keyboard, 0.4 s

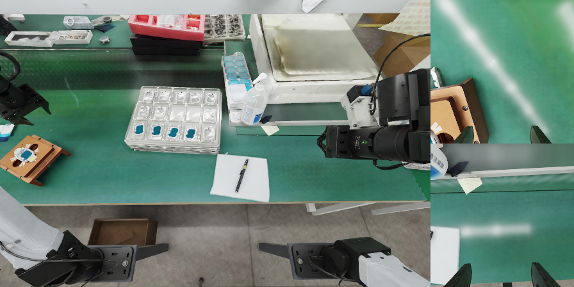R 291 381 205, 1 88 48, 100 0 -3, 58. L -560 460 338, -16 98 9, 59 2 81, 53. Camera 565, 0 88 47, 100 0 0

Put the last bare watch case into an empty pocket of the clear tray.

L> a74 f26 s22 k1 q4 l3
